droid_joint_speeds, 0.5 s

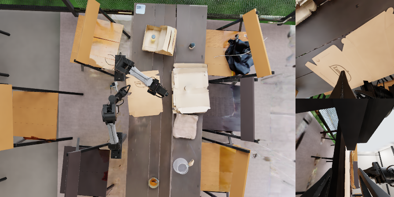R joints 96 145 51 83 48 -78, 78 164 0, 67 73 -13, 14 4 99, 61. L joints -30 100 71 -58 0 -4, 280 148 84, 4 -2 -100, -44 -90 0, 0. Camera 228 8 1987, 0 3 -100, 100 4 0

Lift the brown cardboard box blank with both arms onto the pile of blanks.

[0.01, -0.04, -0.01, -0.04, 0.02, 0.00, 1.00, 0.04, -0.03, -0.04, 0.02, 0.05, -0.01, 0.58]
